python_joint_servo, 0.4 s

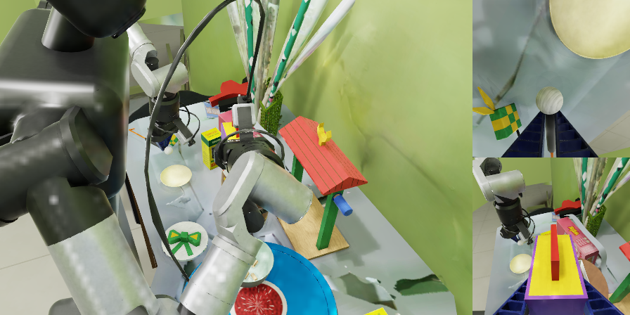R joints -28 -39 14 -124 86 -71 52, 292 27 315, -1 93 -36, 100 0 -3, 52. L joints 2 84 -40 -133 -134 -70 -97, 113 366 46, -9 11 -99, -76 -65 0, 13. Camera 169 -611 851, 14 73 -67, 98 -19 0
right.servo_j([-0.492, -0.679, 0.240, -2.166, 1.507, -1.234, 0.906])
right.gripper.move(0.052)
left.servo_j([0.035, 1.463, -0.696, -2.330, -2.341, -1.228, -1.700])
left.gripper.move(0.013)

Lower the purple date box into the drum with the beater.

right.servo_j([-0.572, -0.580, 0.317, -1.839, 1.460, -1.269, 0.588])
right.gripper.move(0.011)
left.gripper.move(0.000)
